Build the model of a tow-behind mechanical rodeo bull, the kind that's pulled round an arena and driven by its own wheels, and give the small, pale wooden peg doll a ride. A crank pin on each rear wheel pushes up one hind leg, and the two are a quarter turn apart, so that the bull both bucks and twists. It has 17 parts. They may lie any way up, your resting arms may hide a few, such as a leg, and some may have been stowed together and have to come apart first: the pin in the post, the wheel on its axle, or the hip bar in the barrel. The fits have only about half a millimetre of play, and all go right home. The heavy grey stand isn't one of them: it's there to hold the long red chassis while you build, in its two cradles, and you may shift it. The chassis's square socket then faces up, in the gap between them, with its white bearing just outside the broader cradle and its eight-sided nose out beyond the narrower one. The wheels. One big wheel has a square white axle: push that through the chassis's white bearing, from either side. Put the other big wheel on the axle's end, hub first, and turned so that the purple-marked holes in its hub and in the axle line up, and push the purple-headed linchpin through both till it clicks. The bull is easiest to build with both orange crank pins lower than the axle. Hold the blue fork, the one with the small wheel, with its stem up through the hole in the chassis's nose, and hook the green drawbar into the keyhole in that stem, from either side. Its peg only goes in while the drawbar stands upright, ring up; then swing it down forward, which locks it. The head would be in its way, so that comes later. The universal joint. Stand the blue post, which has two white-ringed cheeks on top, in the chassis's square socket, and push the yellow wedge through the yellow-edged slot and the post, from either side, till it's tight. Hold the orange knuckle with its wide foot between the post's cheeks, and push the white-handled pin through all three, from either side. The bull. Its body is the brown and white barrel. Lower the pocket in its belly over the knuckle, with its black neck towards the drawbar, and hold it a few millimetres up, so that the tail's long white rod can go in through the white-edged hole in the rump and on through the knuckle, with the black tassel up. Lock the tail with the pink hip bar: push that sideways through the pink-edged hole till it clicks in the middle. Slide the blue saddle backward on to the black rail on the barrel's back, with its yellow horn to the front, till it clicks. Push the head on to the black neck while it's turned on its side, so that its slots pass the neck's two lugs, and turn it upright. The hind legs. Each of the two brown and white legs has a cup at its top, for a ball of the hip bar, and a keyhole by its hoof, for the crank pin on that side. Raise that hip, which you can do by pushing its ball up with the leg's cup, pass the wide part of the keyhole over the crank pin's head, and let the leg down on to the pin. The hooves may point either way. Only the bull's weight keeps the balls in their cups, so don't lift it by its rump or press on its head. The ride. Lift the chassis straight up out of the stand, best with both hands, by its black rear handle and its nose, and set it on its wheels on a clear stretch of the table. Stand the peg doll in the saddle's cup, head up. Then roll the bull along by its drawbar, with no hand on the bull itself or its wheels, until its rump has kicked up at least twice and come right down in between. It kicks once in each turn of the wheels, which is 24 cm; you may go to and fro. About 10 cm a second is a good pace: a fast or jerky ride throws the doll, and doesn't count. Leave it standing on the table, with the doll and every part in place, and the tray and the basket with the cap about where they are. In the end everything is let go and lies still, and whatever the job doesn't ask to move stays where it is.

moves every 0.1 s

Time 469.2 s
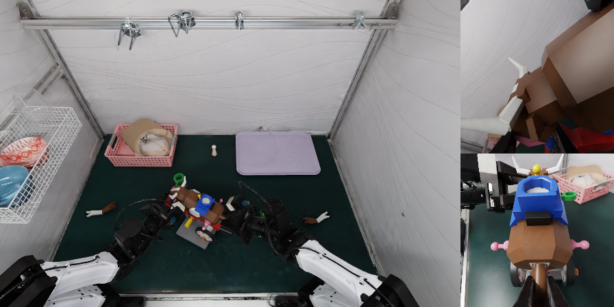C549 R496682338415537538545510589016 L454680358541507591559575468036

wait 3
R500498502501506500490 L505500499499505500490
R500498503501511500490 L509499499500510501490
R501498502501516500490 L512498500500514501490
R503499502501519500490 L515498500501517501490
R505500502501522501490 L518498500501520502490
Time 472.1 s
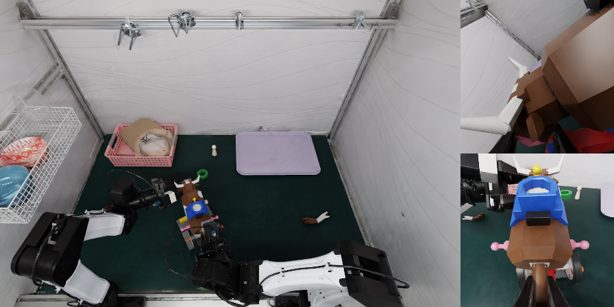C549 R482682325460538583591510539016 L462680368590509543522574437035

R503497501503504500490 L505499500
R504498501504503499490 L505499500
R503498501504503499490 L504499500
R503498501503503499490 L504499500
R503498501503502499490 L503499500
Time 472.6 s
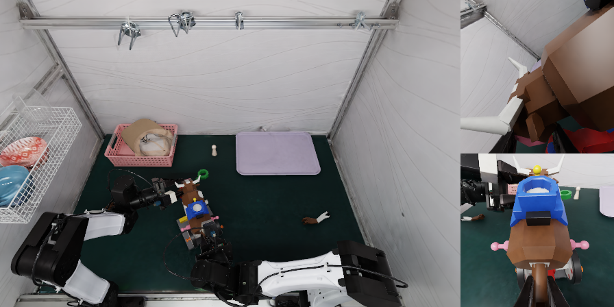C549 R482682325461538584592510538016 L462680368590509542521575437035

R503498501503502500490 L503499500
R503498501 L503500500
R503498501 L503500500
R502498502 L502500500
R502497502
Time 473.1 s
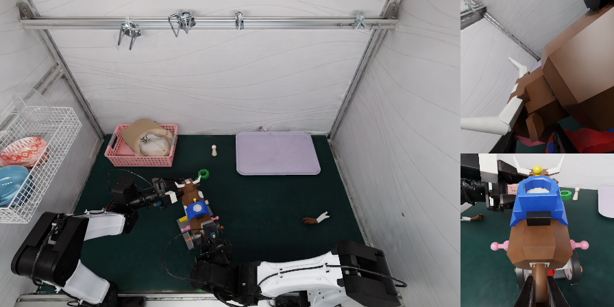C549 R482682325462537584592509538016 L463679368590509542521575437035

R502498502
R502498502 L502500500
R502498502
R502498502
R502498502
R502498501
R501498501
R501498501
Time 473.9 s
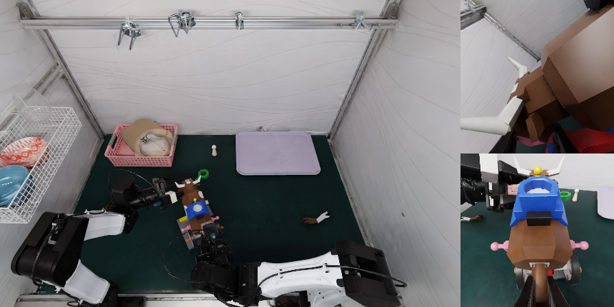C549 R482682325462537585592508538016 L463679368591509541521575437035

R501498501
R501498501 L501500501500499500517
R501498501 L501500501499499500517
R501498501 L501500501499499500515
R503499502 L492500508499495499500
R503499502 L492500508498495499500
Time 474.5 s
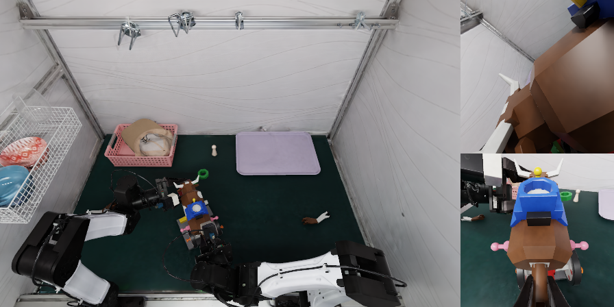C549 R481682325461536585592508539016 L465679366592509538518576437051

R503499502 L492500507498495499500
R501498502500498500490 L475501492498501500500
R500497503501493500490 L459502475498506501500
R501498503502489500490 L460500480500502501500
R503498501503485500490 L476498487501499501500
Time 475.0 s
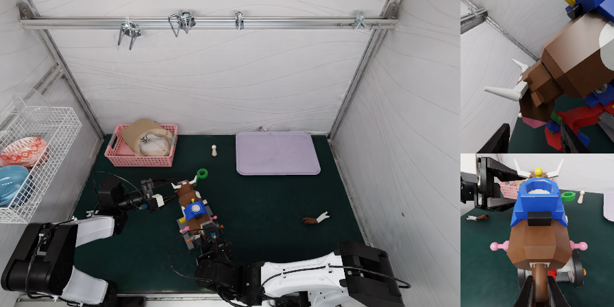C549 R482681325456535583589509544016 L454678364592509539519575437051

R508501504504492496490 L489514485492496502500
R511503505504500493490 L487530479482492503500
R508503504507503490490 L490553466470485507460
R508504503510505487490 L492571462462478511460
R507505503512506484490 L494574458464481513468
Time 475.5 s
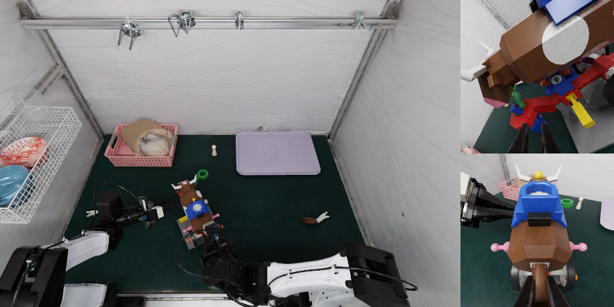C549 R484681326456532584589500546016 L453690352587524542522559422006

R506506503513507482490 L493569458468485513488
R506506504511507483490 L492546473480489509500
R505505504510506484490 L496526485489492506500
R504506503507504487490 L501510498497495503500
R503506503505503489490 L503502505501496502500
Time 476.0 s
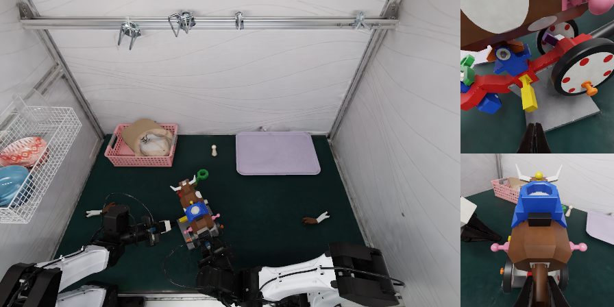C549 R484682325463527589590485542016 L453702343582539542524544413000

R503506502502502491490 L501502504501497501500
R503507502501502493490 L500504501501498502500
R503507502500502493490 L498503501
R503507502501502493490 L498503501
R503507502501502493490 L497503501
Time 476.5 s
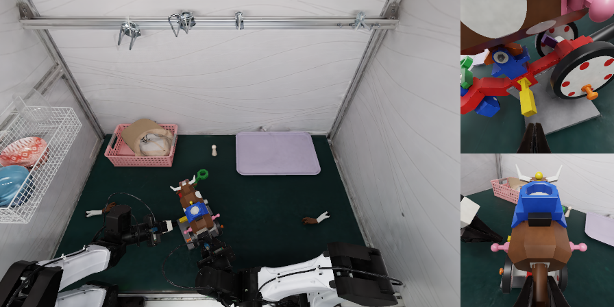C549 R483682325463527589589484542016 L454702343582539542523544413000

R503507502501502493490 L497503501
R503507502500502493490 L497503501
R503507502500501493490 L497503501
R504507501500501494490 L497503501
R504507501500500495490 L498502500
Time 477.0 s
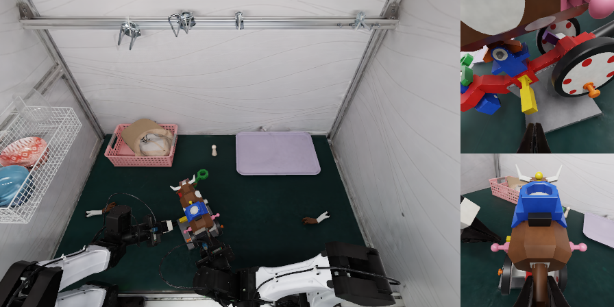C549 R483682326465527590590481540016 L454703343581540543524544414000

R504507501500500495490
R503506500500500496490
R503506500499500497490
R502505500499500497490
R501505500
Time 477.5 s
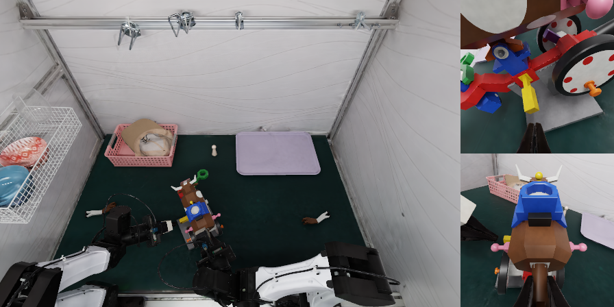C549 R484683326467527590590479539016 L453703343580540544525545414000

R501505499
R500505499
R500505499
R500505499
R501505499
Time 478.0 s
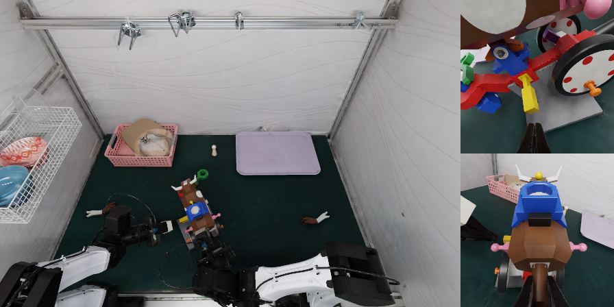C549 R484683326467527590590479539016 L453703343580540544525545414000

R501505499
R501505499
R501505499
R501502500500500499490
R502500501500501500490
R501500500
R500500500500500500490
R500500500500499500515
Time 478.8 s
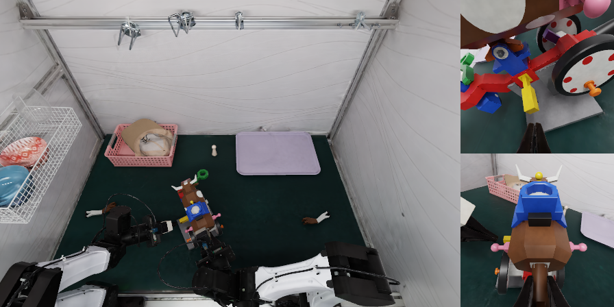C549 R484683326467527590590480539016 L453703343580540544525545414000

R500500500500500500515
R500500500500499500513
hold
hold
R499501498
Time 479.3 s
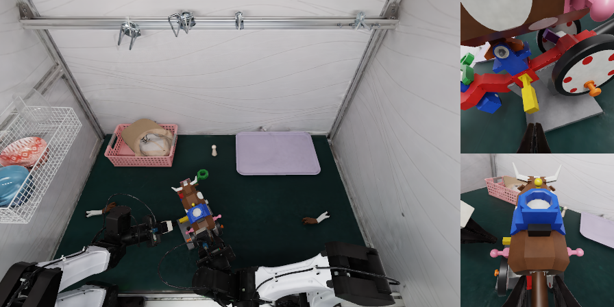C549 R484682326467526591590481538029 L453703343580540544525545414000

R507502490500500498500 L503497506501499499500
R516503483500503496500 L506494511503498498500
R526502475501504496500 L507496512502498498500
R532498473501506498500 L507496513501497498500
R545503486498509501500 L506496513500497499500
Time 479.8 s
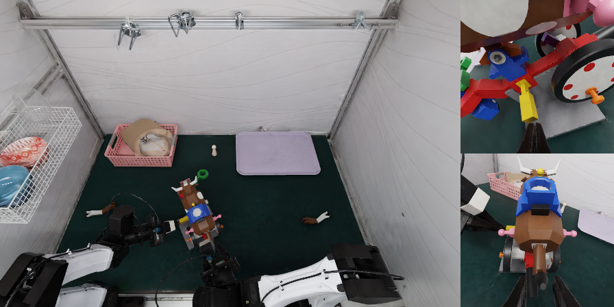C549 R488683317468528590590480539029 L456704344582539543524545414000

R557509499495513503500 L506495513500497499500
R570517511492517502500 L505493514501497500500
R579523515490518500500 L506492514502497500500
R582528517490518497516 L507491515502497499500
R582530516489518497516 L508491515502497499500
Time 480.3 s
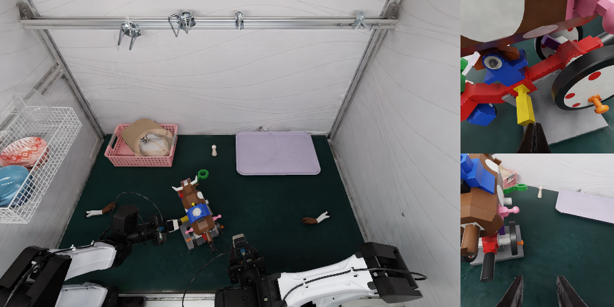C549 R511686320482536592597491523041 L458704345581540543524544413000

R572529517488524501508 L505493512502498499500
R565528519487530504500 L504492511
R555528522487535506500 L503493510
R549529522487538507500 L503493510
R544528522486538507500 L498494506501500500500
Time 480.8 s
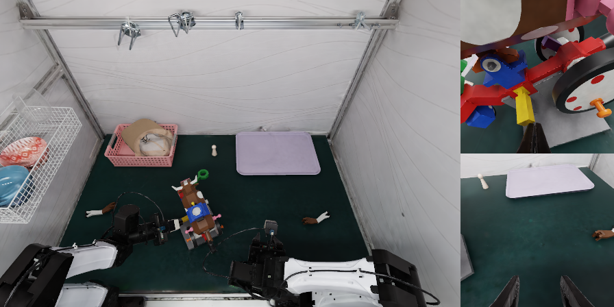C549 R532695330517548586598503480045 L459704345581539543524544414000

R539525522486538509500 L494495502
R536521521487538510500 L491496501
R535521521487538510500 L490496499
R537522518486539509500 L493498500
R539522516486539509500 L495499501499499500500
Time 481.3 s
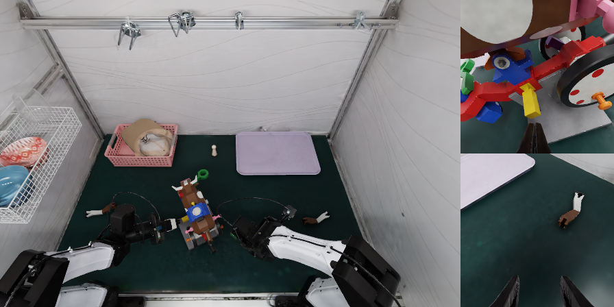C549 R548702342550563559571508430045 L457703345581538544524546415000

R537521513486538508500 L497500501
R537520509485537507500 L498500502
R533519506486531505500 L498500502
R530517504487526504500 L498500502
R523517503491515502500 L498500502
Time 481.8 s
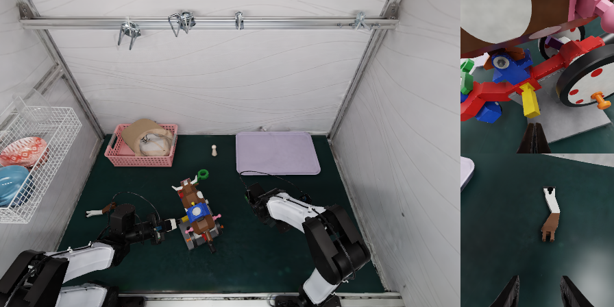C549 R561708352562573527534507406045 L457703345581538543524546415000

R518516505494507501500 L498500502
R512512497494502499500 L498500502
R510508491493501498500 L498500501
R507507487492500497500
R507506486491500497500 L500498501
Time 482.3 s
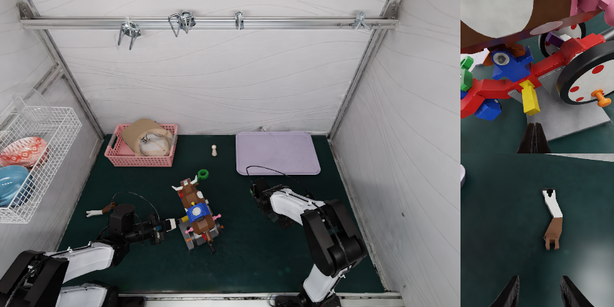C549 R563710355562574525529508405045 L456703345581539544524545414000

R507506486491500497500 L500498501
R507506486491500497500 L500498501
R507506486491500497500 L500498502
R507506486491500497500 L500498501
R507506487492500497500 L500498502
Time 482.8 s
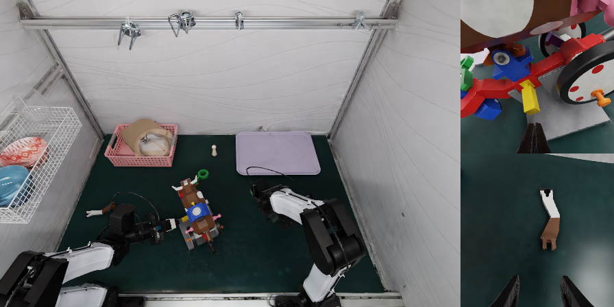C549 R564710353563574523529505404045 L456703345581539544525545414000

R505504489494500498500 L501498501
R504503492496500498500 L501499501
R502502494
R501501497
hold
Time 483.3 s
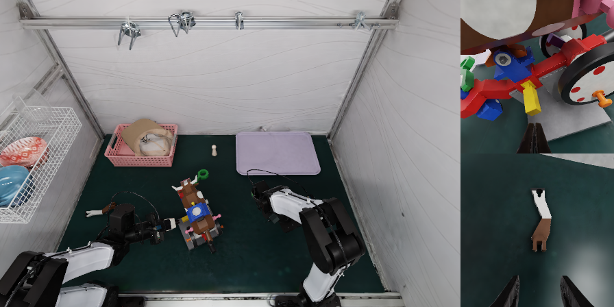C549 R565711351564574519529500404045 L456703345581539544525545414000

hold
hold
R504505505500499502500 L493503490498502500500
R508511509500498504500 L485506481495504501500
R512514512501498503500 L470514482488499509500
R512514514504499502500 L460525485480494517500
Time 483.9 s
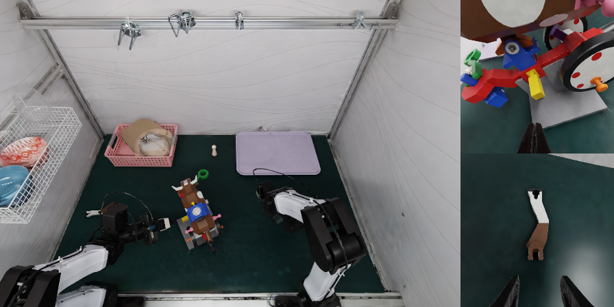C549 R569714351563575517529498404045 L450702345578543546526544414000

R509513514504498501500 L450527499475488524540
R508513514504498501500 L442527510473483529540
R507511512504499501500 L438524517473480531530
R507509511504499501500 L436524518473479532506
R505506509503499501500 L436522511471483533500
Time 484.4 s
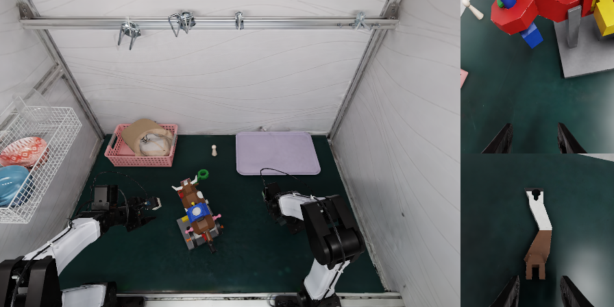C549 R573720352563576517529498404045 L429704358548574548536533413045

R504504508 L436520505469486535500
R502503507502500500500 L435516496466492537500
R501502506 L435514488462496538500
R500501505 L434511486461498538500
R500499505503501501500 L435507486461498538500
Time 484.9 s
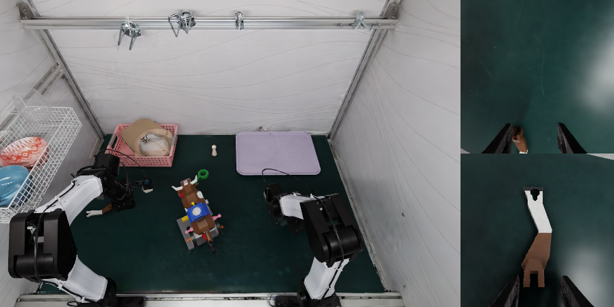C549 R574721352563576517529497404045 L407705368506597523536520409045

R500498505503501501500 L439504487463497536500
R500499505503501501500 L442501488464497534500
R500498505503501501500 L450503489469497529500
R500498506503501501500 L458504490473497524500
R500498505503501501500 L470511491482499515500
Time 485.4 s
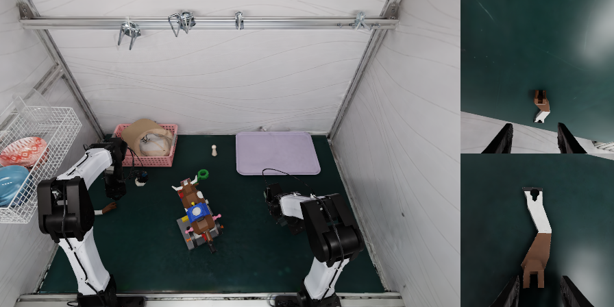C549 R574721352563576516529497404045 L390706376472596497535507407045

R499498506503501501500 L480517495490500508500
R499499506503500501500 L489515490492500503500
R499498505 L495511488492500501500
R499499505 L497510485491501501500
R499499503 L497509485491501501500
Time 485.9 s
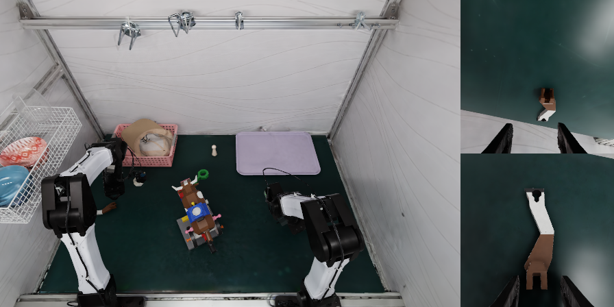C549 R574721353563576517528499404045 L387708377469595495537507407045

R499499502 L497508485491501501500
L497508485491501501500
L497508485491501501500
L497508485491501501500
L497507486492501501500
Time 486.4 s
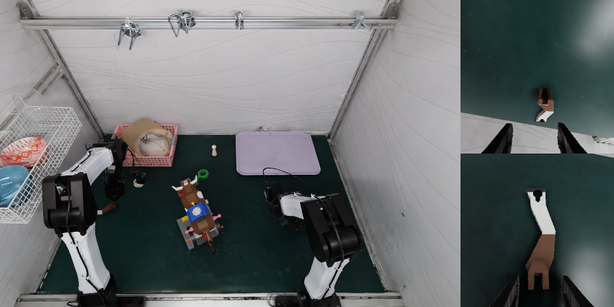C549 R574721353563576518528499404045 L387709376468595492537504407045

L498505488494501501500
L499502492496501500500
L500502494
L500501497
hold
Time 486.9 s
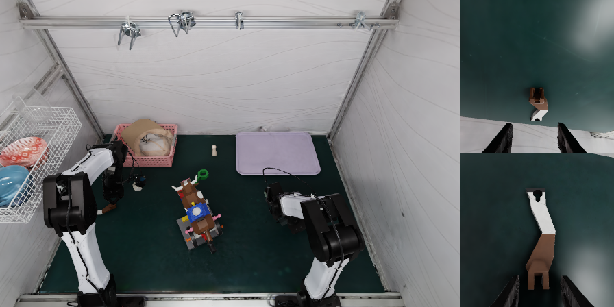C549 R574721353563576518528499404045 L387710374468594488536500407045

hold
hold
hold
R500499501500500500460 L498507505503500501500
R500499501500500500460 L497514509506500502500
R500499501500500500477 L495518508505500502500
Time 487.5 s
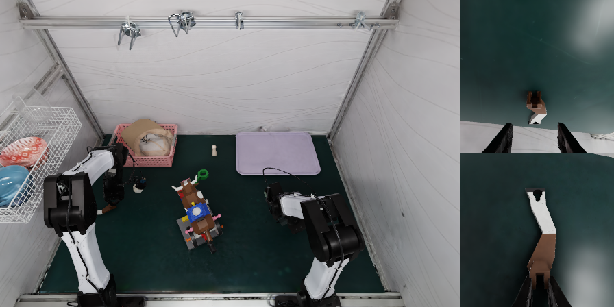C549 R574721353563576518528499404018 L386713373468594488536500407045

R500499501500500500483 L494518508505501501500
R500499500500500500483 L493516508504501501500
R500499500500500500483 L493516506504501500500
L495515506503500500500
L496513506
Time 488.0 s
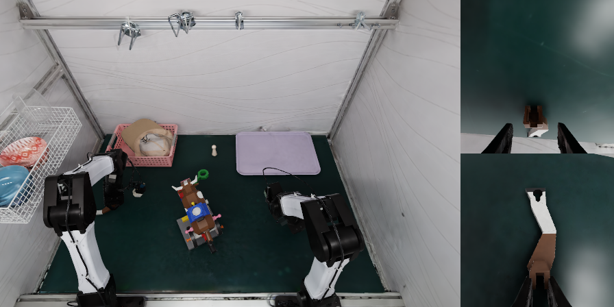C549 R574721353563576518528499404018 L384719372467594488535501406045

L497510506
L498508505
L498505504502500500500
L499503504
L500502504
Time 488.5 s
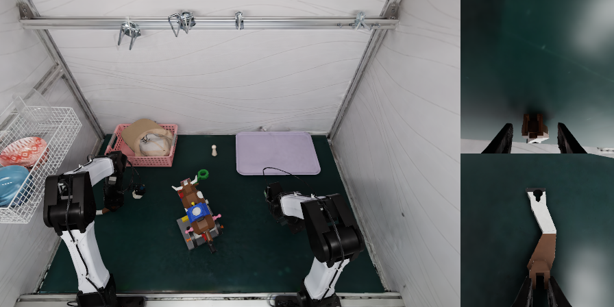C549 R574721353563576518528499404018 L384721371467594488535501406045

L500502504
L500501505
L500501505
L500500505
L500500505
L500500504
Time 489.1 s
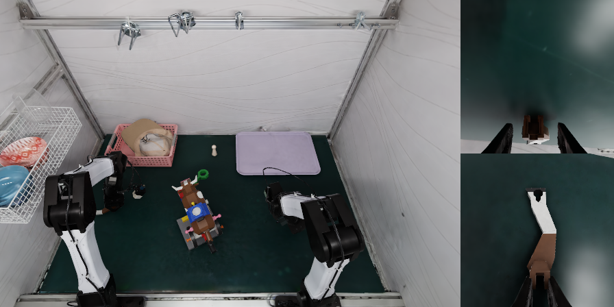C549 R574721353563576518528499404018 L384721372467594489535501406045

L500500503
L500500502
hold
hold
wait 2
R496481488494500502490
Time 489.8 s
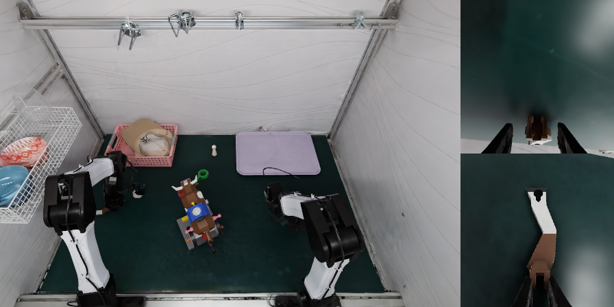C549 R574721353563576517528499404018 L383721372467594490535502407045

R492463475487500504490
R460458467481501520490
R430466459476503534490
R417479465476501538490
R420487470478500536490
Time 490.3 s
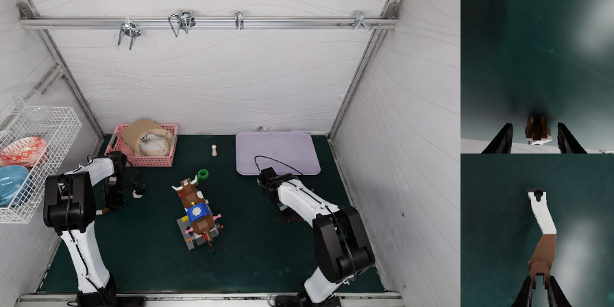C549 R555704349536593509533496406018 L383721372467594490535502406045

R427486474480500533490
R428485477480499532490
R428484478480498532490
R429485478479498532490
R429484478479498531490
